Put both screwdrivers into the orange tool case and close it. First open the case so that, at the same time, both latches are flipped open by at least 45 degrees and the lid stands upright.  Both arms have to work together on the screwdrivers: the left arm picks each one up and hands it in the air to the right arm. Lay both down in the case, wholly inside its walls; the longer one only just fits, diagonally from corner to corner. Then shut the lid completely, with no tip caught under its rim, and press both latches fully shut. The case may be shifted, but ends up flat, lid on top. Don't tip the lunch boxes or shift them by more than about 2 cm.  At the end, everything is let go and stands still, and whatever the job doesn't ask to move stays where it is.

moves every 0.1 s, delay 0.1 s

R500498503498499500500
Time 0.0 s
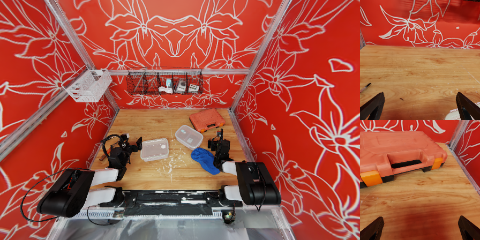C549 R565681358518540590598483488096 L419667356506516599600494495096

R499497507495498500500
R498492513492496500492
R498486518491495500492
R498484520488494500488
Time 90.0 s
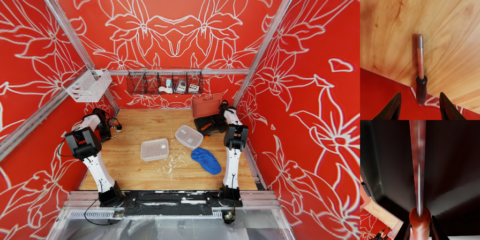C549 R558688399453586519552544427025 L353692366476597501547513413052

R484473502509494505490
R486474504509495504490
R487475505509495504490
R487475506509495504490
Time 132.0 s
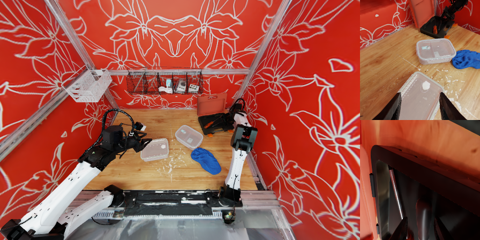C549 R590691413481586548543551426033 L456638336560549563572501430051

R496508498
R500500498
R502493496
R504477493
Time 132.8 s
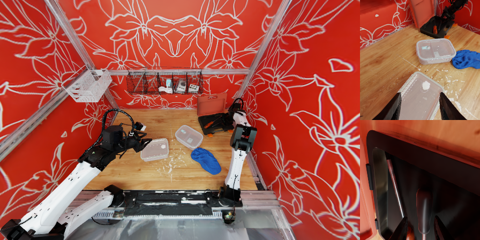C549 R588685411481586546543550425033 L456638336560549563572501430051

R485418513525507508500
R479428519529508512500
R478436527531509513500
R474438533534508513500
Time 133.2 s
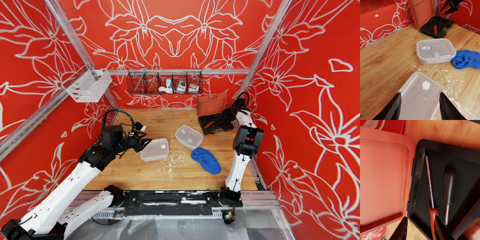C549 R585667412480573565531567433033 L456638336560549563572501430051

R472434537536508513500
R472428543537508512500
R474422549538509511500
R478428554534508509509
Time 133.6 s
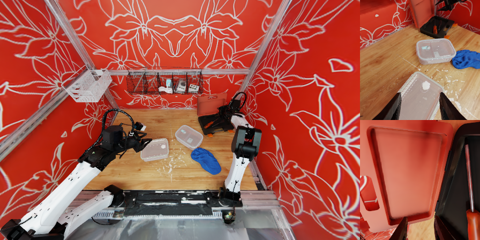C549 R575657422478551583517586452033 L456638336560549563572501430051

R482441555529507508509
R490459550521506506507
R496476542514506505500
R501486525508505503500
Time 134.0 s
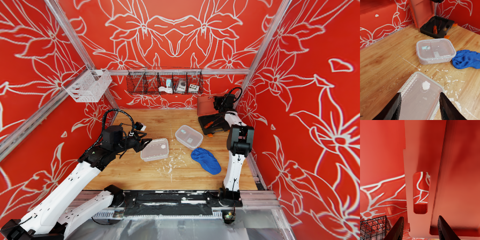C549 R568644436480530593510595472043 L456638336560549563572501430051

R503487514506503502500
R504487506505502501500
R504486505505501500500
R503487505505501499500
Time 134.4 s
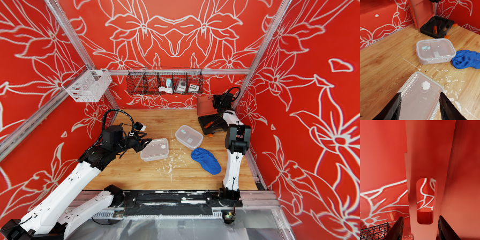C549 R568644438481528594507596473043 L456638336560549563572501430051

R503487505505501499500
R503489505504501499500
R502495503
R502501502
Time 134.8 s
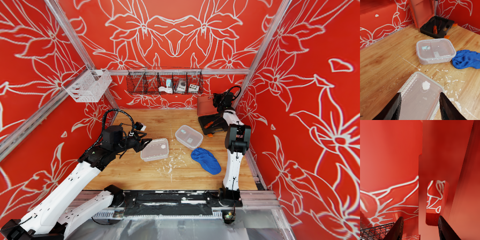C549 R569640439482524595508597477043 L456638336560549563572501430051

R501504500
R501504500
R500502500
hold
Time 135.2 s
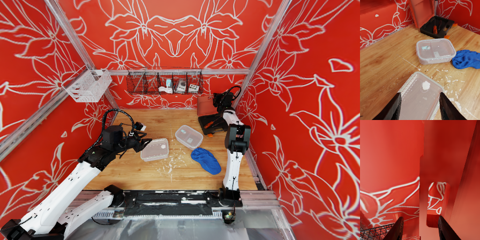C549 R569641440482524595508597477043 L456638336560549563572501430051

hold
R500503502
R500505504
R500507507
R500507508
R499505508
R498503508
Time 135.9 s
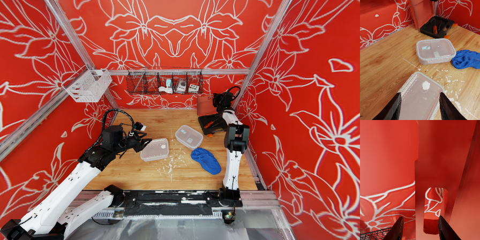C549 R569643442482524595508597477043 L456637336560549563572501430051

R496501507
R495501507
R494503506
R494505506
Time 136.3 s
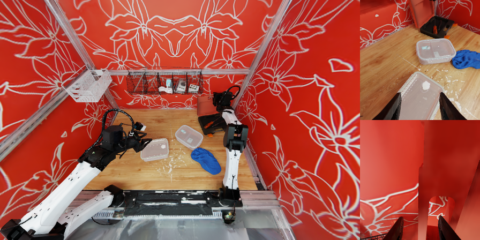C549 R570642445483523596508597479043 L456637336560549563572501430051

R493506506
R494506506
R494506506
R494506505
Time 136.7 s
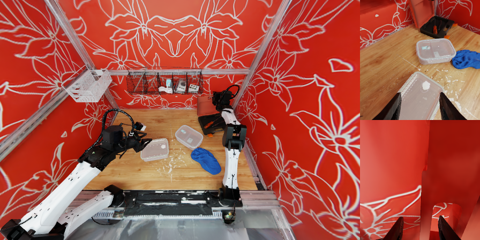C549 R569642447483523596508597479043 L456637336560549563572501430051

R494506504
R494506503
R494505501
R494505500
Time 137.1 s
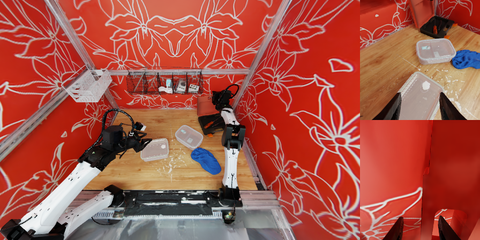C549 R569643449483523596508597478043 L456637336560549563572501430051

R495504499
R495504499
R495504499
R495503500
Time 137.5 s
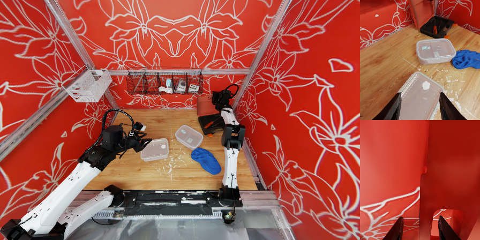C549 R568643449483524596508597477043 L456637336560549563572501430051

R497502500
hold
hold
hold
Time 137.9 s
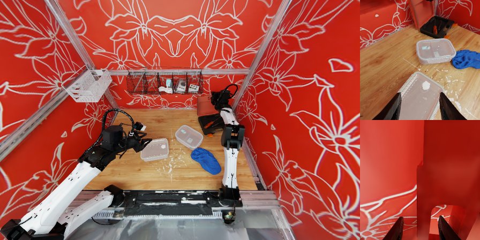C549 R567644449482525595508597476043 L456637336560549563572501430051

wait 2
R501500500501500500495
R501499500501500500495
R501500500501500500495
R501500500501500500495
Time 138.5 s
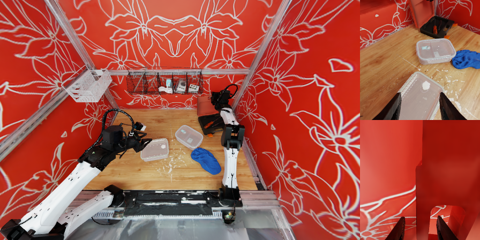C549 R567644449482525595508597476038 L456637336560549563572501430051

R501500500501500500495
R501500500501500500495
R500501500500500500495
R500502499500500501495
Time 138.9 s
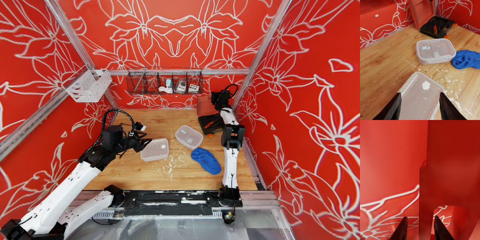C549 R567643449482524595508597477031 L456637336560549563572501430051

R499503499499500501495
R500502499499500500495
R500498500500500500495
R500497500500500500495
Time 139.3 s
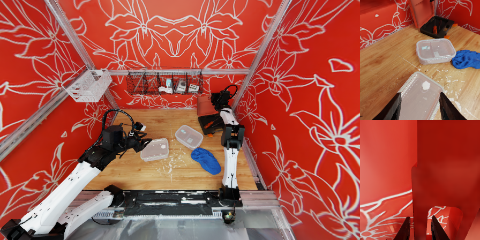C549 R567644449482524595507597477024 L456637336560549563572501430051

R500497500500500500495
R500497500500500500495
R500497500500500500495
R500498500500500500495
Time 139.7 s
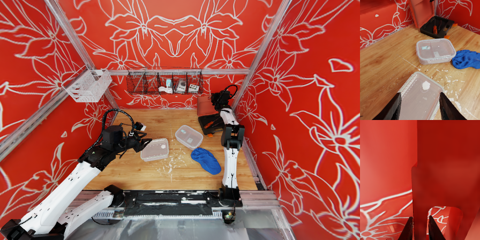C549 R567644449482525595507597476017 L456637336560549563572501430051

R500497500500500500495
R500497500500500500495
R500497500501500500495
R500497500501500500495
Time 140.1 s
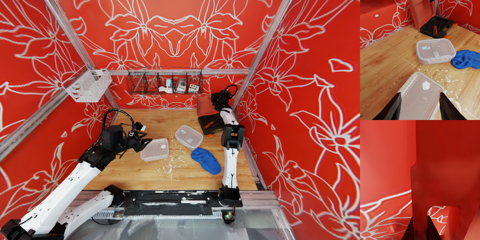C549 R567645449482525595507597476012 L456637336560549563572501430051

R500497500501500500495
R500497500501500500509
R500497500
R500497498
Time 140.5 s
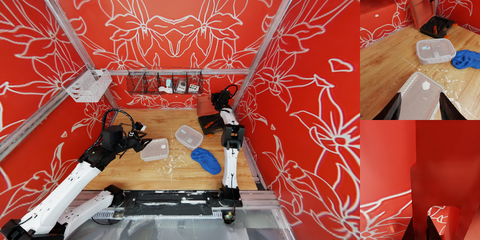C549 R567645449482525595507597476012 L456637336560549563572501430051

R500497496
R501496492
R502495487
R502495483
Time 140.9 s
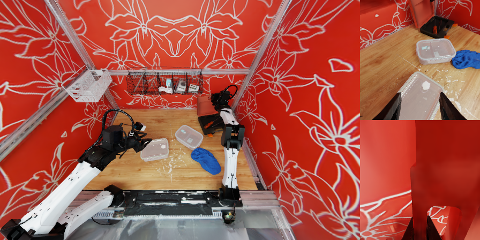C549 R567644448482523596507597478012 L456637336560549563572501430051

R502495481500499499500
R502496480
R502496479
R502497478
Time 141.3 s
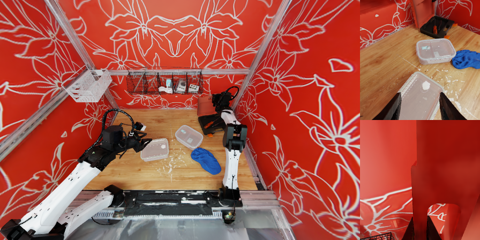C549 R568643443483522596506598479012 L456637336560549563572501430051

R502498477
R503499476
R503499475
R503500472499498499500
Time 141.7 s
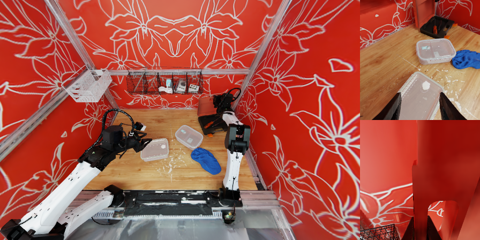C549 R570642438483521596506598480013 L456637336560549563572501430051

R504501470
R505503463
R506505457499498499500
R507510452
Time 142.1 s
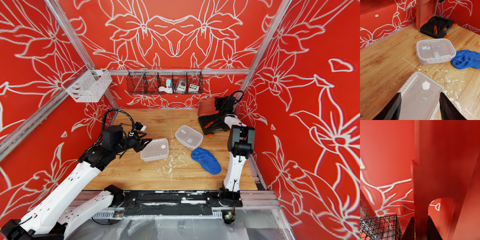C549 R572642427484520597506598481014 L456637336560549563572501430051

R508514452498498499509
R507519454497498499500
R507523455495498498500
R507528457493498498500
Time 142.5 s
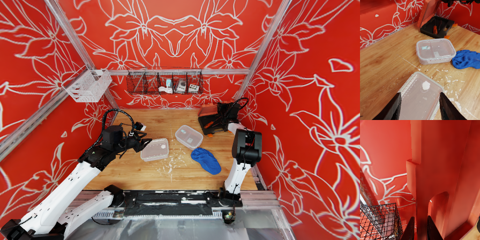C549 R575645415483520596506598480014 L456637336560549563572501430051

R507532458490498497500
R506538460487498497500
R506542461484499496514
R505547463481499496512
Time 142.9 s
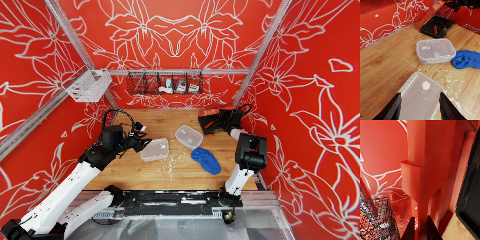C549 R577653404483529594508596472019 L456637336560549563572501430051

R504547464480499495506
R504544467481498495500
R503540469483498494500
R502526476489499495500
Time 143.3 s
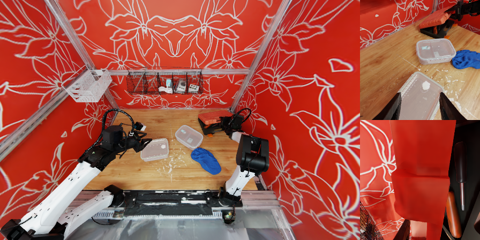C549 R579668396484548586511588453026 L456637336560549563572501430051

R502524479491499496500
R502523481493499497500
R503524481493499497500
R503526481493499497500
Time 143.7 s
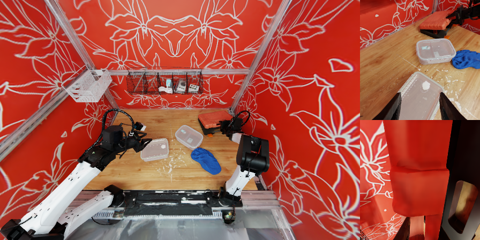C549 R579675392485555582513584447026 L456637336560549563572501430051

R503523481493499497500
R503521481493499497500
R504517476492500498500
R505513472492500498500
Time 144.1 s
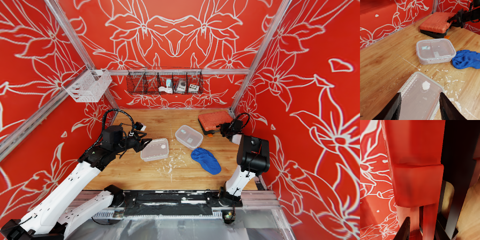C549 R580680389485559579514581443026 L456637336560549563572501430052

R502505469490500497508
R498494471489499496508
R486482477486499495522
R476481480480499495518
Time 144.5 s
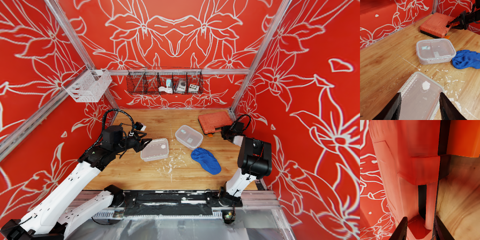C549 R581680382487566574515575435041 L456637336560549563572501430052

R466489484479499495536
R462499482480499497527
R468510478480501498514
R477512478482503498500
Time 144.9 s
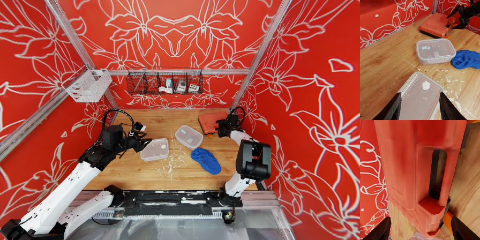C549 R569675382488577563521564426077 L456637336560549563572501430052

R483507484486504498500
R491507487490504499500
R493508487491503499513
R494509488491503499513
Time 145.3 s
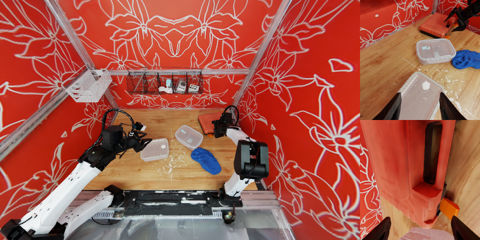C549 R564676381490581557521558421083 L456637336560549563572501430052

R491508490492502499507
R489507491492501499500
R490509491492501499500
R491510490491502499500
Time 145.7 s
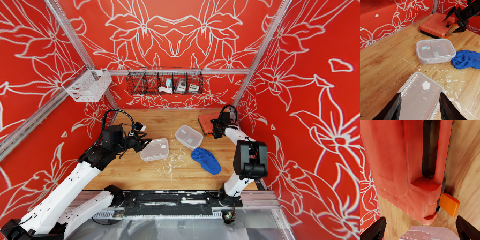C549 R561675381490583555521556420089 L456637336560549563572501430052

R493511490492502499500
R496510490493502499500
R499510490494501499500
R500509491494501499500
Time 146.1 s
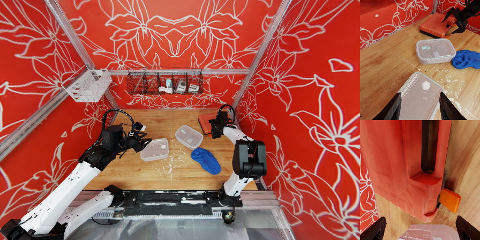C549 R559676380491584553521554418089 L456637336560549563572501430052

R500509491494501499500
R500508492495501499500
R500507493496501499500
R500504495
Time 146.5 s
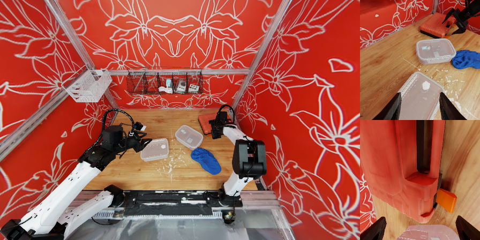C549 R559677379492586551521551417089 L456637336560549563572501430052

R500504496
R500503498
R499502498
R499502499
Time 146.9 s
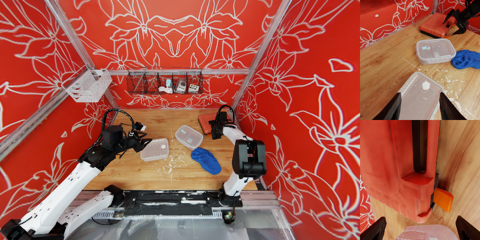C549 R559678378493587550520550416089 L456637336560549563572501430052

R499502499
R500502499
R500502499
R500502499
R500502499
R500502499
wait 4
R500505501
R501511501
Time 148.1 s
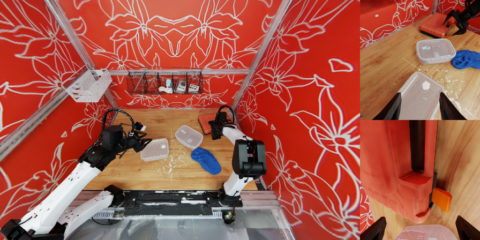C549 R559678378493587549520550416089 L456637336560549563572501430052

R501518501
R501520502
R501515503503500501500
R501509505505500501500
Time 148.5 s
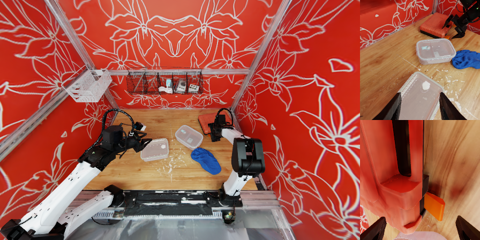C549 R559686377492588547520548414089 L456637336560549563572501430052

R501505505506500501500
R501504506507499501500
R501503506507499501500
R501502506506499502500
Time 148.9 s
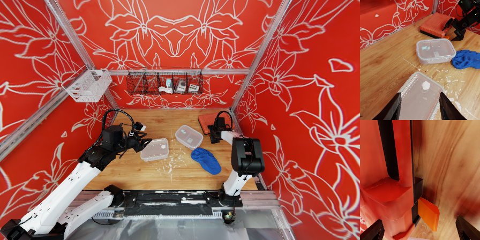C549 R559689377492586551520551417089 L456637336560549563572501430052

R500501504504499502500
R499501502503499501500
hold
hold
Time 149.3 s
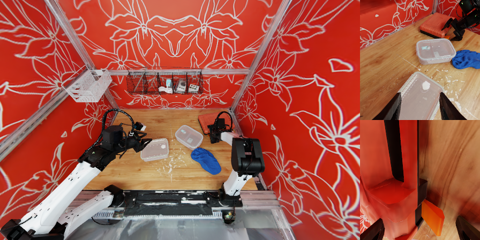C549 R559688378492583554520555419089 L456637336560549563572501430052

R500502499502499502495
R500503500503499502495
R499503501504499502490
R499504502504499502490
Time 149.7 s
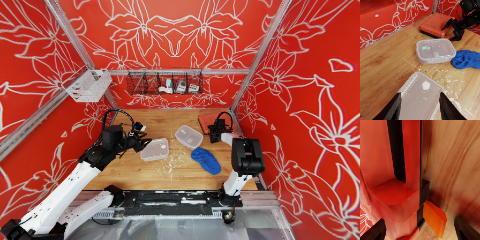C549 R559688379491581557520558421082 L456637336560549563572501430052

R499502502502500501490
R499501501499500501490
R499501501497500500490
R500501501495500500490
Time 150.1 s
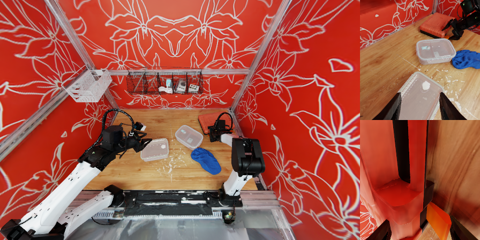C549 R559688380490579560520561423067 L456637336560549563572501430052

R500501502498500500490
R500501503501500501490
R500502503505500501490
R500503503508500502490
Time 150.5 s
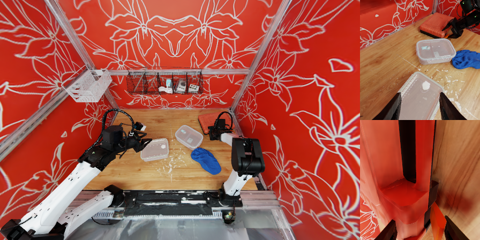C549 R558687381489577563519564425051 L456637336560549563572501430052

R499504501506500502490
R499504499502500501490
R500504498500500501490
R500506496498500500490
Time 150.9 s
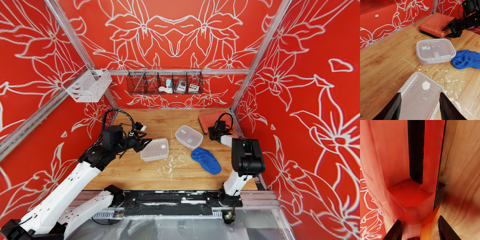C549 R558686382488573567518568429041 L456637336560549563572501430052

R500507496497500500490
R500506495497500500495
R501507495497499500490
R501508494497499499495
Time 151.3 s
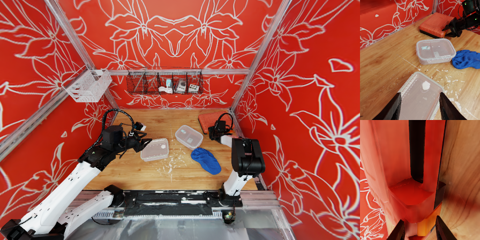C549 R558686383488572568517569430037 L456637336560549563572501430052

R500508495497499499495
R500508494496499499491
R500508494496499499495
R500504495496499499500
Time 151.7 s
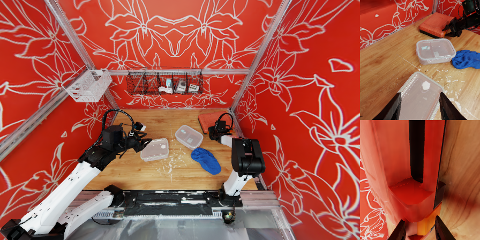C549 R558685383488572568517569430034 L456637336560549563572501430052

R500501496496499499500
R500492497495499499514
R500483499493499498513
R501471497490500497521
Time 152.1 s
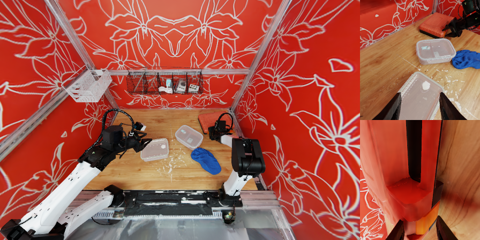C549 R558686381488576564518565426047 L456637336560549563572501430052

R502459498490500496513
R519459501492503493516
R533464501494505490509
R529472500498504491505
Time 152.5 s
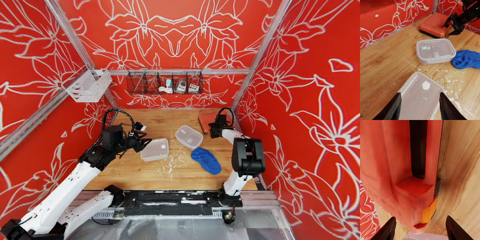C549 R561680381492584554520554418068 L456637336560549563572501430052

R536480503500505490507
R540484507503505489507
R546482514505506488500
R551482518507507486507
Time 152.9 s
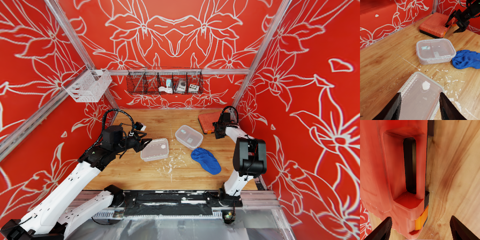C549 R574680380503587550519549415076 L456637336560549563572501430052

R552484519507507486507
R551484519507507485500
R549481522508506486506
R545479523509505486506
